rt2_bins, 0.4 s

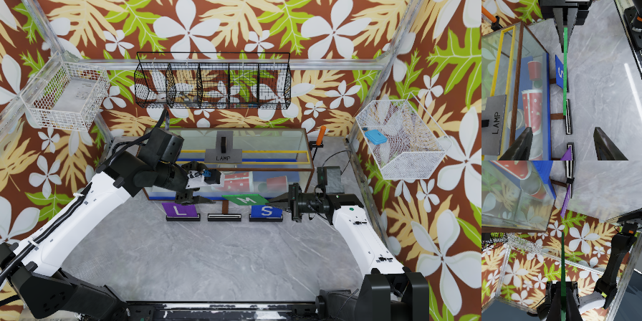R 264 -140 230, 19 93 -32, -95 9 -30, 4. L 257 22 311, 15 -71 -69, -95 9 -30, 56. Camera -118 -54 895, 63 0 -77, -1 -100 0

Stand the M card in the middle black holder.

0 128 128 128 128 128 128 255 130 114 110 128 129 127 97
